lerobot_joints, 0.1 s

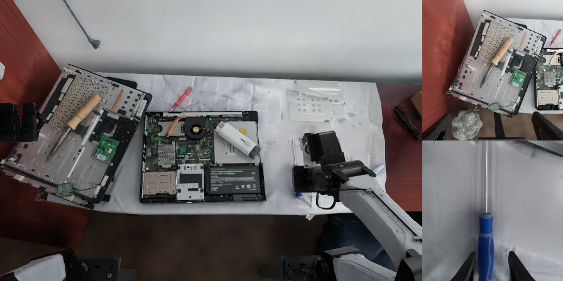R joints 10 74 36 -38 2 8, 236 -277 33, 25 0 -97, 1 -100 0, 39. L joints 14 77 98 -84 7 11, 275 360 304, 47 1 -88, 2 -100 0, 95. Camera 4 5 852, 39 -4 -92, -1 -100 4
{"right_j1.pos": 9.8, "right_j2.pos": 73.7, "right_j3.pos": 36.5, "right_j4.pos": -38.4, "right_j5.pos": 2.3, "right_j6.pos": 8.3, "right_grip.pos": 41, "left_j1.pos": 14.2, "left_j2.pos": 77.0, "left_j3.pos": 98.4, "left_j4.pos": -84.1, "left_j5.pos": 6.6, "left_j6.pos": 11.4, "left_grip.pos": 100}

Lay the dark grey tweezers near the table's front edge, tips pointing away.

{"right_j1.pos": 8.6, "right_j2.pos": 72.2, "right_j3.pos": 45.9, "right_j4.pos": -51.3, "right_j5.pos": 1.6, "right_j6.pos": -3.4, "right_grip.pos": 41, "left_j1.pos": 14.2, "left_j2.pos": 77.0, "left_j3.pos": 98.4, "left_j4.pos": -84.1, "left_j5.pos": 6.6, "left_j6.pos": 11.4, "left_grip.pos": 100}
